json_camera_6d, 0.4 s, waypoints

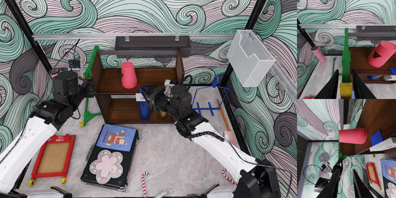R -17 -34 706, -73 -44 52, 9 69 71, 32. L -258 -75 718, 0 -50 87, 100 -1 0, 33. Camera 880, -1 -65 -76
{"right": {"position": [-0.017, -0.034, 0.706], "rotation": [0.674, -0.569, 0.471, 0.087, 0.694, 0.714], "gripper": 0.032}, "left": {"position": [-0.258, -0.075, 0.718], "rotation": [-0.006, -0.866, -0.500, 1.000, -0.007, 0.000], "gripper": 0.033}}

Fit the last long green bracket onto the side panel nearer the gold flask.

{"right": {"position": [-0.017, -0.034, 0.706], "rotation": [0.674, -0.569, 0.471, 0.088, 0.694, 0.714], "gripper": 0.032}, "left": {"position": [-0.259, -0.033, 0.664], "rotation": [-0.065, -0.881, -0.469, 0.997, -0.039, -0.064], "gripper": 0.033}}
